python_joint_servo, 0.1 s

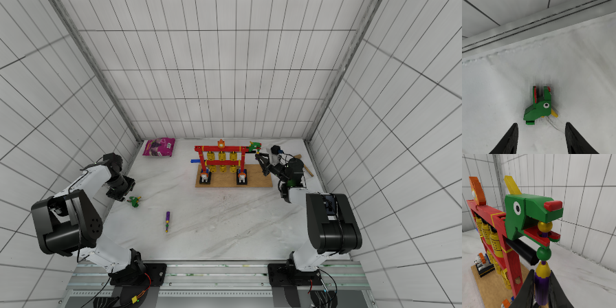R joints 0 97 41 56 -44 1, 437 -186 204, 72 69 -1, 69 -72 -1, 14. L joints 21 98 70 -54 -8 -53, 303 444 75, 6 20 -98, 96 -27 0, 51. Camera -47 -62 794, 64 1 -77, 0 -100 -1
right.servo_j([-0.008, 1.693, 0.721, 0.979, -0.766, 0.019])
right.gripper.move(0.014)
left.servo_j([0.366, 1.711, 1.225, -0.949, -0.147, -0.930])
left.gripper.move(0.051)

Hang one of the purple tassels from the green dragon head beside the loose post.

right.servo_j([-0.005, 1.699, 0.706, 1.000, -0.754, 0.019])
right.gripper.move(0.000)
